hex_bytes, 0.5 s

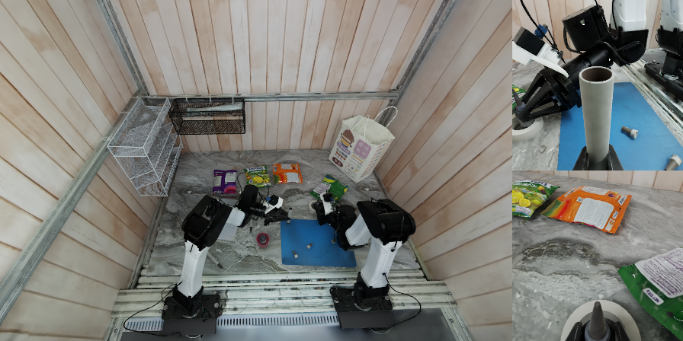R 273 865 509, -39 36 85, 91 1 41, 24. L 115 792 413, 97 10 -23, -23 -2 -97, 13. Camera 905, -1 76 64, 100 2 0

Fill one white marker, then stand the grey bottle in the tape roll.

7907FC8217FF8097FBFFF800800800800800800FFF
